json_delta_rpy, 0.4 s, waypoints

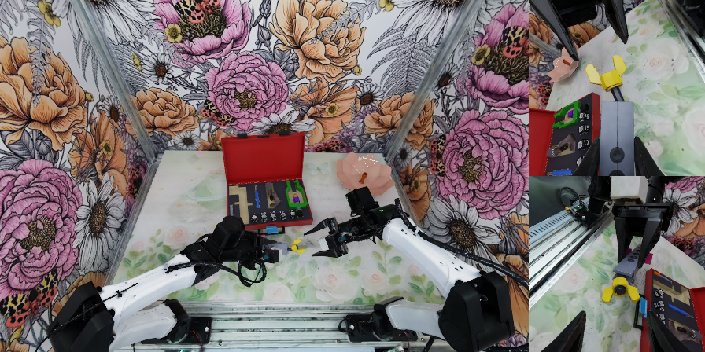R 188 -96 194, -10 88 -47, 84 33 44, 58. L 189 21 163, 27 -82 -50, -83 7 -56, 30. Camera -137 54 881, 65 -1 -76, -1 -100 1

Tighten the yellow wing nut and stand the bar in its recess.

{"right": {"position": {"x": 1.9, "y": 0.4, "z": 4.1}, "rotation": {"roll": 0.5, "pitch": -1.4, "yaw": 0.1}}, "left": {"position": {"x": -0.5, "y": 0.3, "z": 0.0}, "rotation": {"roll": 0.2, "pitch": 0.2, "yaw": 0.2}, "grip": 0.00}}
